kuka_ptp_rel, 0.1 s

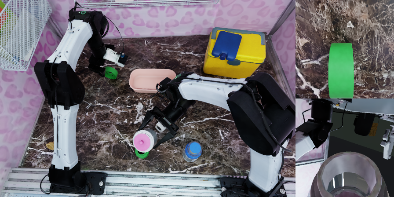R joints 42 117 76 -67 -79 63, 139 40 151, -70 70 -18, -68 -72 -15, 66. L joints -6 144 142 -88 0 97, 475 249 89, -2 1 -100, -97 22 2, 91. Camera -4 -8 699, 46 9 -88, 4 -100 -8

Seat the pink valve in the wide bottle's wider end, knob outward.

R: GRIP(24.5)
L: PTP_REL {A1 -0.01, A2 -0.02, A3 -0.07, A4 -0.01, A5 0.00, A6 -0.01}
L: GRIP(92.7)
